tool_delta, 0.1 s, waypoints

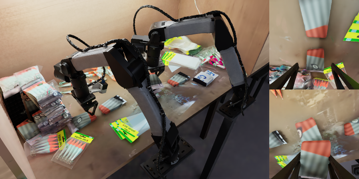R 74 591 788, -4 99 11, 94 0 35, 59. L -211 642 635, 6 100 5, 62 0 -78, 82. Camera 705, 0 65 76, 100 1 0

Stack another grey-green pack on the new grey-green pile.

R503501496500504503490 L500500500500501500499
